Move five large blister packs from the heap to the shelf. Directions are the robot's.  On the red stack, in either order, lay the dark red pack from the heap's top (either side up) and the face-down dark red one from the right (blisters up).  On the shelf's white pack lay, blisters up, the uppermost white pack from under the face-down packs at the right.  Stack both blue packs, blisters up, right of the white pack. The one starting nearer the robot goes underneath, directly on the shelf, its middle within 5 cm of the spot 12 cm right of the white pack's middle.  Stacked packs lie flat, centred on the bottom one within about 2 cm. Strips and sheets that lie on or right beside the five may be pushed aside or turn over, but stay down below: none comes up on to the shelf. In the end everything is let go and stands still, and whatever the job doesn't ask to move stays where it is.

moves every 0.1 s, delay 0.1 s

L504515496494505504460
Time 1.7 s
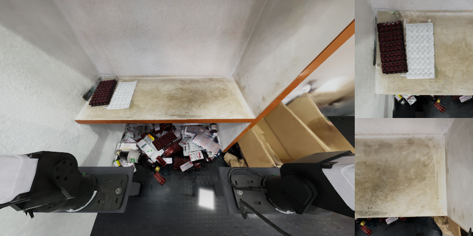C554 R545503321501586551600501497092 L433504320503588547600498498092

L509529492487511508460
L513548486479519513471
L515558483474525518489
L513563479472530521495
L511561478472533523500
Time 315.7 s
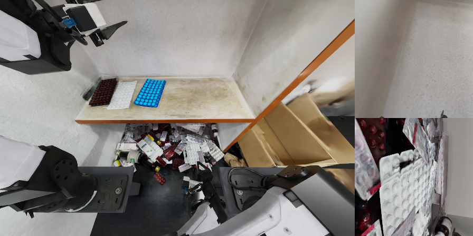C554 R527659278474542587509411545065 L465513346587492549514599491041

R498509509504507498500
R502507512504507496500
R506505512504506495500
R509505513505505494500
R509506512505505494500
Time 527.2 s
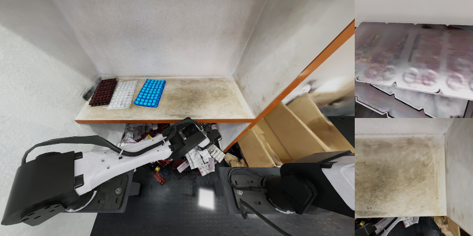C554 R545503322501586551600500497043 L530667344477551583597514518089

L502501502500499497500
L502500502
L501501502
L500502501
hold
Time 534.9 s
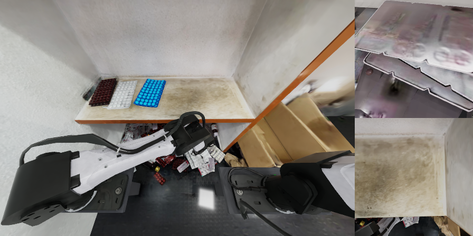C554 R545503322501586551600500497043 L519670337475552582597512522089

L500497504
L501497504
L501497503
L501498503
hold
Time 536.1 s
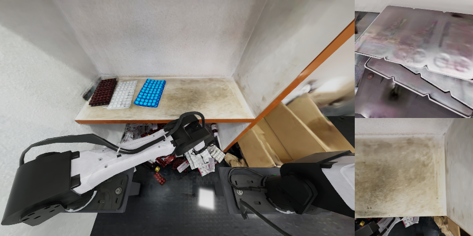C554 R545503322501586551600500497043 L519669338474550583596511524089

hold
L505497500499502500500
L510494499499504500500
L515494501499505500500
L522493504499505500500
L524492505499505499500
L523495508499504498500
L517500506497504499500
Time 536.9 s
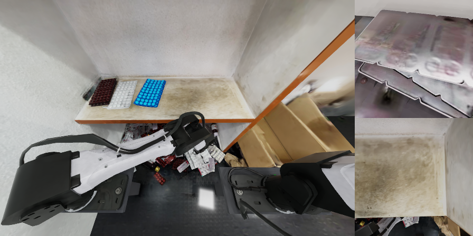C554 R545503322501586551600500497043 L521668340475550583597511522089

L515502506497504499500
L513503503497503499500
L508504501497503500500
L506503501498502500500
L505504501498502500500
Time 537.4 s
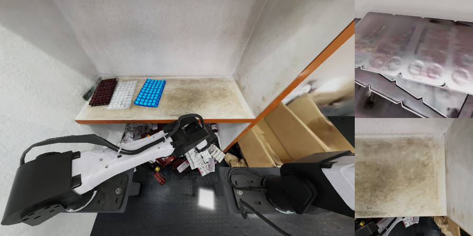C554 R545503322501586551600500497043 L525668341477551583597511520089

L505505502
L504506503
L503507503
L502506502498502500500
L501505500497502501500
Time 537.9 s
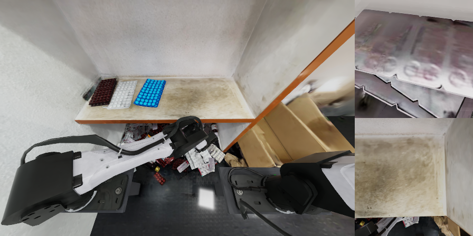C554 R545503322501586551600500497043 L525669342478550584597509521089

L501505499497502501500
L501505499497502501500
L501505500497502501500
L501505500497502501500
L501505499497502501500
L500505498497502501500
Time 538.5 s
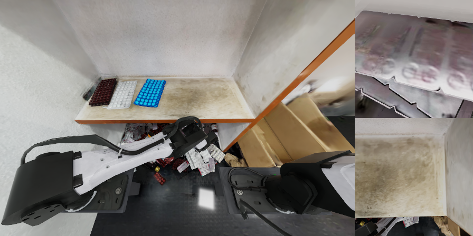C554 R545503322501586551600500497043 L526669343478550584597509520089

L500505498497502500500
L500506498
L499505497
L498505497
L498505497
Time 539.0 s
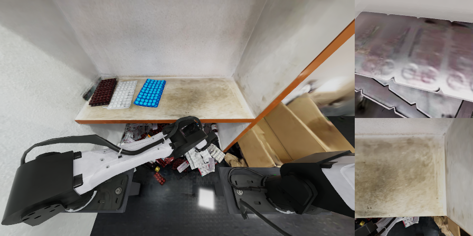C554 R545503322501586551600500497043 L526669343478550584597510520089

L497503498499499501500
L496500499500497501500
L494499500501496501500
L491500500502496500500
L489501499503496501500
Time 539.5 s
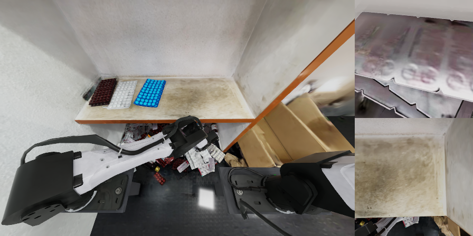C554 R545503322501586551600500497043 L526669343477551583597512520089

L486501499503495502500
L484501499503495502500
L482501498503494502500
L480502496503494502500
L478501495503493502500
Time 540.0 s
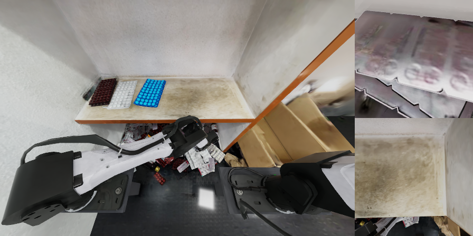C554 R545503322501586551600500497043 L525669343475551582597512522089

L478501494503493503500
L480501494502494503500
L482501493502494502500
L482501493501494502500
L485501494501495501500
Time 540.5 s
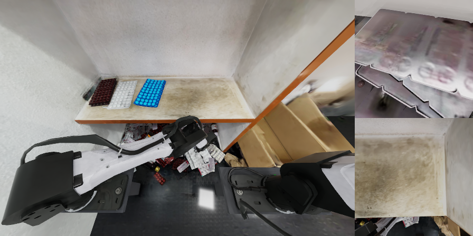C554 R545503322501586551600500497043 L520669341469549582595512528089

L489501496501497501500
L491500497
L492500497
L493500497
L494500498
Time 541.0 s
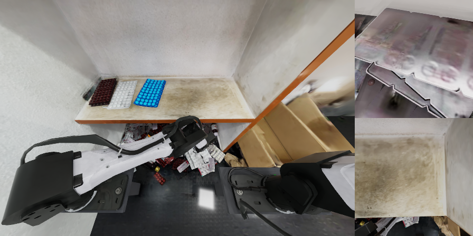C554 R545503322501586551600500497043 L518669341467548581594512531089

L495500498
L496500499
L498500499
hold
hold
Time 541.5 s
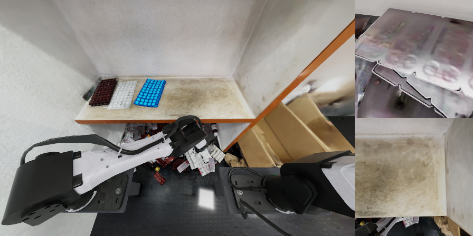C554 R545503322501586551600500497043 L517669340466547581594513532089

hold
hold
L498501498500499499500
L495501496500498499500
L493501493500496499500
L493501492500496498500
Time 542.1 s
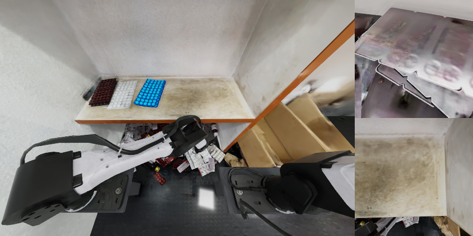C554 R545503322501586551600500497043 L516669340464547581593514533089

L495501493501497496500
L497498495503498496500
L498497495502500497500
L500497496502501496500
L501497496501502497500
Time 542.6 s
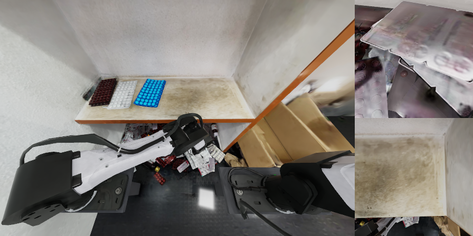C554 R545503322501586551600500497043 L510670336462548579592515536089

L501496497501502498500
L503496498
L503496498
L503495498501503498500
L504495499501503498500
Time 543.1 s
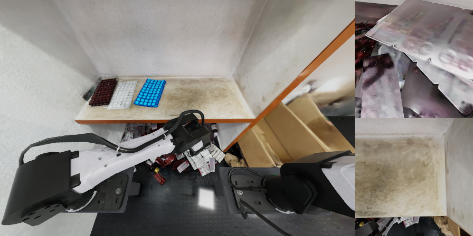C554 R545503322501586551600500497043 L507670334463549579593513535089

L506495500
L508495502
L509495503
L510495503
L510495503
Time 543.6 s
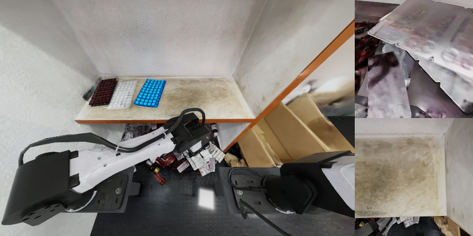C554 R545503322501586551600500497043 L506670334464549579593513534089

L509495503
L508495502
L507496502
L507496502
L506496502
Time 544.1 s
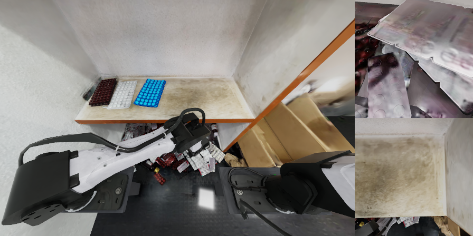C554 R545503322501586551600500497043 L506670334464549580593514533089

L506496503
L506496503
L505497503
L505497502
L505497502
L504497502
L503497502
L502497502
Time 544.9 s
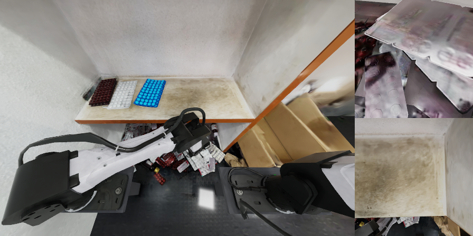C554 R545503322501586551600500497043 L507670334465550579593514533089

L502497502
L501497502
L501497502
L501497501
L501497502
L501498501
L501498501
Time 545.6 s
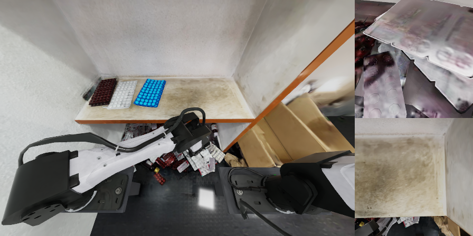C554 R545503322501586551600500497043 L507670334465550579593514533089

L501498501
L501498501
L501498501
L503491497500500500500
L505485492499501499500
L508482487498501497500
L510485483497501496500
L510491480496501495500
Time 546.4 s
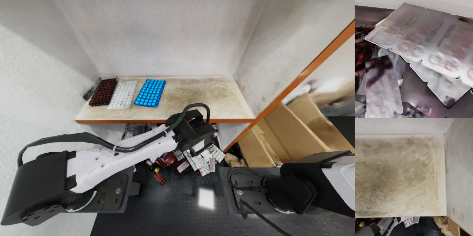C554 R545503322501586551600500497043 L511665332467551580594511532089

L508495478496500495500
L506497477495500496500
L507497477496499495500
L503499484497499496500
L503499485497499496500
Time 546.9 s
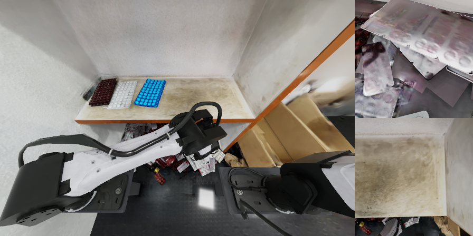C554 R545503322501586551600500497043 L517661325472555579595506529089

L500499485497498498500
L500498484497499498500
L501499488498499497500
L500499490498499498500
L498499491497499499500
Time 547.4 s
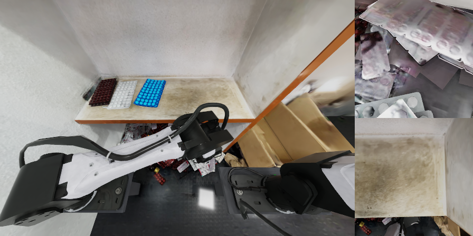C554 R545503322501586551600500497043 L519659321474557578595502530089

L497499489497499500500
L498499488
L499499488498499499500
L498500490
L496500493
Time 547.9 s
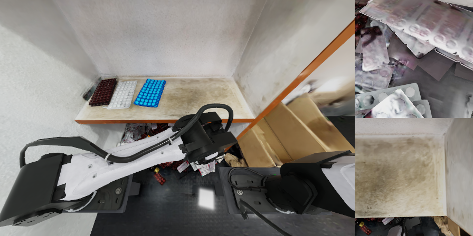C554 R545503322501586551600500497043 L521658318475559577595501530089

L494501495
L493502496
L493502496498500502500
L493502496498500502500
L494501497
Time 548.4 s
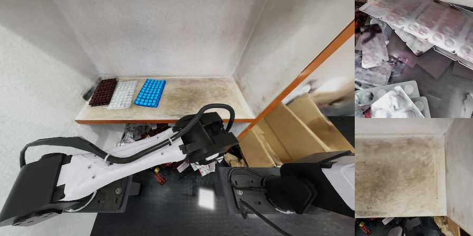C554 R545503322501586551600500497043 L521658318475559577595500531089

L497501498
hold
hold
hold
L501500500498505507460
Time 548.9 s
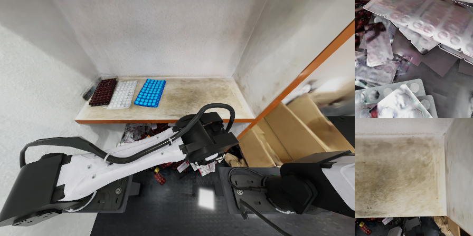C554 R545503322501586551600500497043 L520659317475560576595501531089

L501500501496510515460
L503501503494515523471
L506502505493519528489
L506504505493522531495
L499508503493523535500
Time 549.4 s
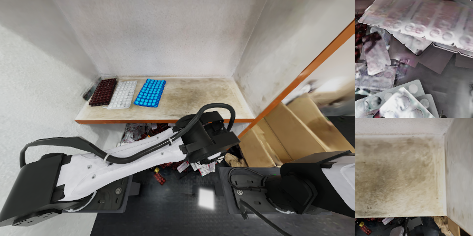C554 R545503322501586551600500497043 L522657318473560575596521518040

L492512501492524538500
L488515501492523539500
L486515500491523540500
L488514501492523539500
L490513501492523539500
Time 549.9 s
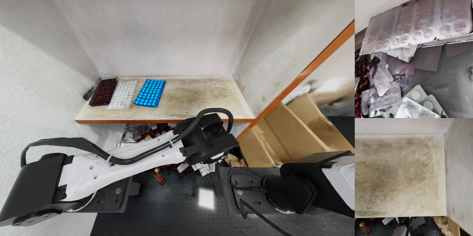C554 R545503322501586551600500497043 L524657319471558576581557488040

L490512501491522540500
L489512501491522540500
L490512501491522539500
L490512501492520537500
L489513500492518535500
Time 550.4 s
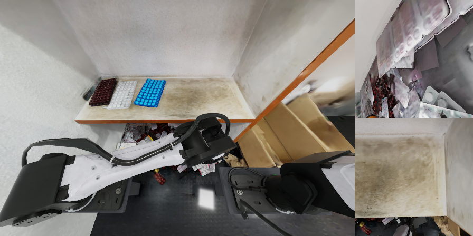C554 R545503322501586551600500497043 L525656320467554578544581462040

L489513499495513525500
L488513499498508516500
L488513498500505510500
L488513498500503507500
L487514497500502506500
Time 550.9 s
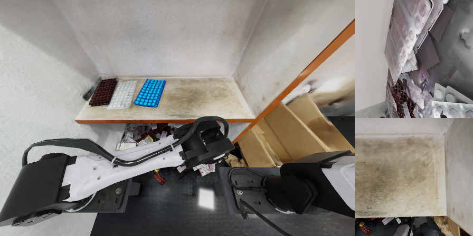C554 R545503322501586551600500497043 L525656320466552579521586453040

L487514497501501505500
L489512498501501504500
L494507499
hold
L504498502
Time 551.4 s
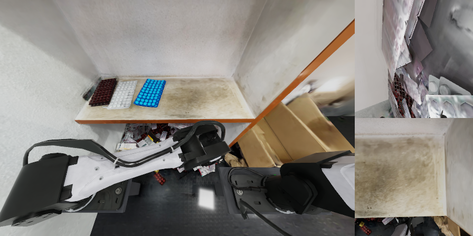C554 R545503322501586551600500497043 L520660319464550579515587452040

L503499501
hold
hold
hold
L498501507500499500500
L496502515499498500500
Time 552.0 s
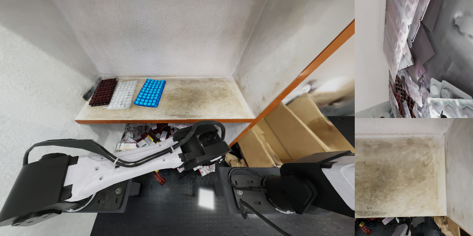C554 R545503322501586551600500497043 L522659320465549580516587453040

L493503521
L488503526499497501500
L483504527498496503500
L482504525498497504500
L484506524499497503500
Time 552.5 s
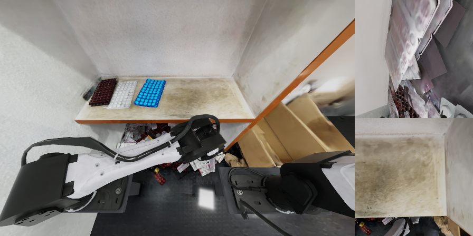C554 R545503322501586551600500497043 L521660327464550579519587454040

L486506522499498503500
L488505516499498503500
L489506513499498503500
L491507512499498502500
L490507511499498502500
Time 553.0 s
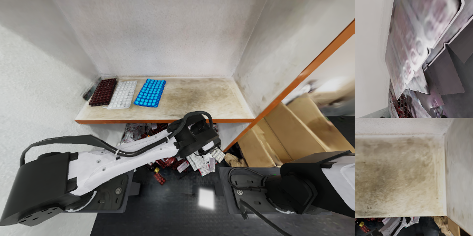C554 R545503322501586551600500497043 L519662333462549578519587455040

L488508509499498503500
L490509508499498502500
L491506506
L491506506
L491507507499498502500
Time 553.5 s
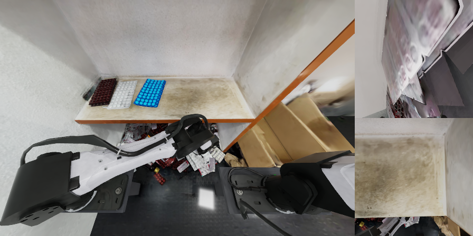C554 R545503322501586551600500497043 L518665335462549578519587455040

L491506506499498502500
L490505504499498502500
L490502504499498502500
L492501504
L492501504
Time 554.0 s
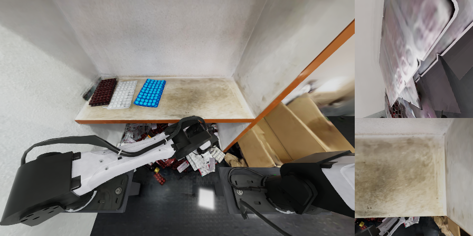C554 R545503322501586551600500497043 L518666336462549578519587455040

L492501504
L493501503
L495501501
L498501500
hold
